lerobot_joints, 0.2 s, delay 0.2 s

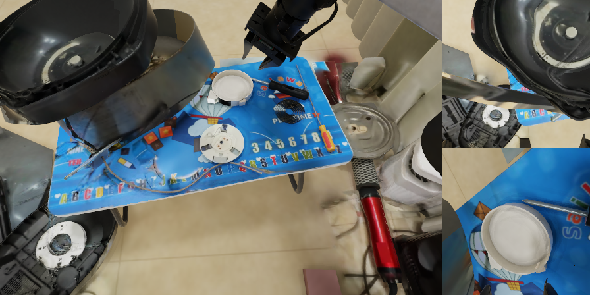R joints 24 142 138 -66 -12 48, 496 -49 105, 21 34 -92, -33 -86 -39, 35. L joints 12 78 98 -84 6 10, 279 353 313, 46 0 -89, 0 -100 1, 92. Camera 105 2 453, 46 3 -89, 3 -100 -2
{"right_j1.pos": 24.2, "right_j2.pos": 142.3, "right_j3.pos": 137.7, "right_j4.pos": -66.0, "right_j5.pos": -12.1, "right_j6.pos": 48.3, "right_grip.pos": 38, "left_j1.pos": 11.9, "left_j2.pos": 78.1, "left_j3.pos": 98.3, "left_j4.pos": -83.9, "left_j5.pos": 5.9, "left_j6.pos": 10.5, "left_grip.pos": 100}

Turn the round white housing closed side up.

{"right_j1.pos": 25.1, "right_j2.pos": 146.6, "right_j3.pos": 139.0, "right_j4.pos": -66.0, "right_j5.pos": -10.7, "right_j6.pos": 48.2, "right_grip.pos": 39, "left_j1.pos": 11.9, "left_j2.pos": 78.1, "left_j3.pos": 98.3, "left_j4.pos": -83.9, "left_j5.pos": 5.9, "left_j6.pos": 10.5, "left_grip.pos": 100}
